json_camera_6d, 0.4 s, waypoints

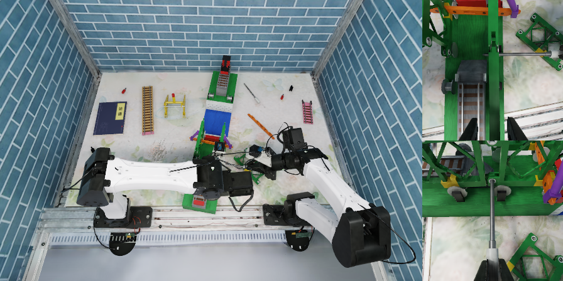R 144 96 846, -78 19 60, 18 -84 50, 11. L 12 119 752, 5 0 100, 98 17 -5, 30. Camera 890, 2 -49 -87
{"right": {"position": [0.144, 0.096, 0.846], "rotation": [-0.600, -0.500, -0.625, 0.178, -0.845, 0.505], "gripper": 0.011}, "left": {"position": [0.012, 0.119, 0.752], "rotation": [0.171, -0.985, -0.014, 0.984, 0.171, -0.053], "gripper": 0.030}}

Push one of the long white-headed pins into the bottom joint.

{"right": {"position": [0.132, 0.090, 0.848], "rotation": [-0.600, -0.496, -0.627, 0.180, -0.848, 0.499], "gripper": 0.000}, "left": {"position": [0.011, 0.120, 0.715], "rotation": [0.164, -0.986, -0.015, 0.984, 0.165, -0.065], "gripper": 0.030}}
